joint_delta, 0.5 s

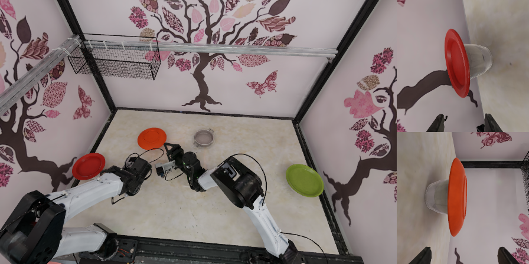R joints 48 138 73 61 0 -90, 409 155 83, 66 75 -8, 5 6 100, 67. L joints -22 75 34 -41 -65 9, 238 373 115, 40 82 -41, -19 -37 -91, 40. Camera -83 -21 805, 65 4 -76, 7 -100 1

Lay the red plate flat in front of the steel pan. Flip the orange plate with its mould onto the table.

R506540554494510500499 L556487451724518681499
